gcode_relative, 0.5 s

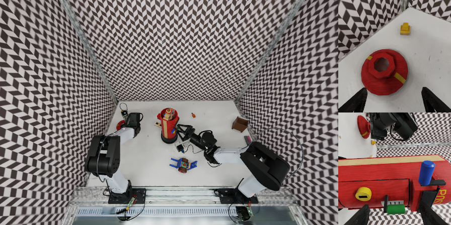R 325 12 180, 61 79 0, 0 0 100, 71. L 431 376 78, 59 54 -60, 65 -76 -4, 77. Camera -44 66 797, 63 1 -78, 0 -100 -1

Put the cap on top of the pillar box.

T1 G91 G1 X0.0 Y0.0 Z0.0 A0.0 B0.0 C0.0 S72.0
T2 G91 G1 X-2.9 Y17.0 Z-11.5 A1.1 B-2.5 C6.3 S77.7
